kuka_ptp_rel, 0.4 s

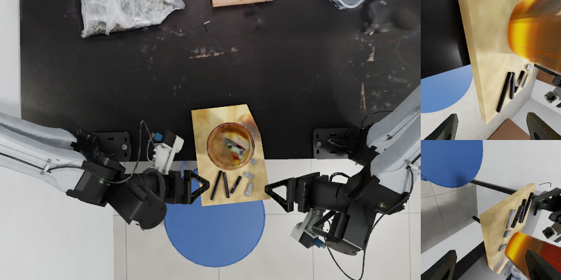R joints 153 53 15 -29 45 -36, -93 -131 40, 8 75 -66, -4 66 75, 79. L joints -121 58 18 -9 -19 -114, -84 62 45, -4 -69 -72, 2 -73 69, 78. Camera 6 -18 874, 1 5 -100, -2 -100 -5

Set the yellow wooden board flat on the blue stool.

R: PTP_REL {A1 -4.31, A2 6.55, A3 -2.01, A4 11.17, A5 -1.80, A6 -5.52}
R: GRIP(78.1)
L: PTP_REL {A1 1.67, A2 6.71, A3 -2.66, A4 12.67, A5 0.54, A6 0.77}
L: GRIP(78.0)
